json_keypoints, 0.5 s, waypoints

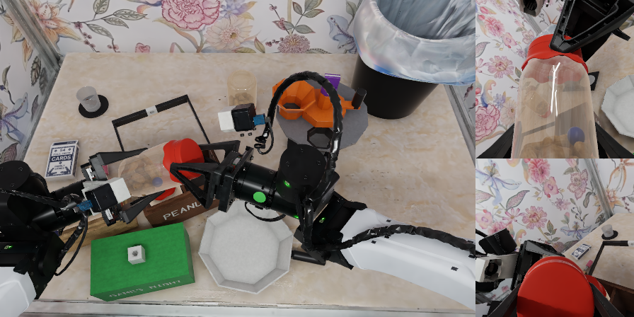R 263 91 259, 34 94 1, 80 -29 -53, 65. L 261 165 222, 50 -86 -9, -72 -36 -59, 71. Camera 3 -1 710, 51 3 -86, 3 -100 -2
{"right": {"points": [222.3, -21.3, 257.9, 229.6, 103.5, 281.7, 297.2, 79.3, 236.7]}, "left": {"points": [200.7, 268.1, 232.2, 228.3, 148.4, 194.9, 293.8, 181.2, 248.7]}}

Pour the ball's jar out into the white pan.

{"right": {"points": [248.1, -24.4, 247.8, 224.1, 97.7, 265.4, 297.0, 91.2, 253.4]}, "left": {"points": [200.7, 267.7, 231.5, 243.8, 155.8, 206.3, 278.7, 173.4, 236.7]}}
